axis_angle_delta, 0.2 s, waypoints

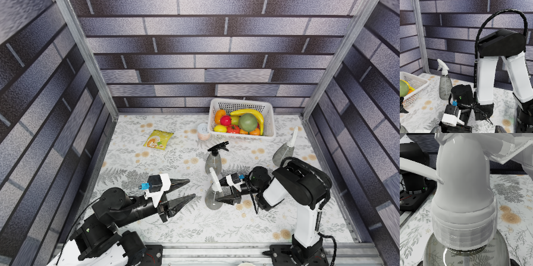R 209 -6 103, -13 99 -6, 99 13 -2, 62. L 106 99 360, 37 -93 2, -93 -37 -1, 45. Camera -121 66 884, 63 0 -77, 0 -100 0

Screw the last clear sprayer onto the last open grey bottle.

right position: 0.0 0.0 0.0; rotation: -0.47 0.83 -0.30 0.1; gripper: 8.4
left position: 0.0 0.0 0.0; rotation: 0.90 0.23 -0.37 0.1; gripper: 4.6
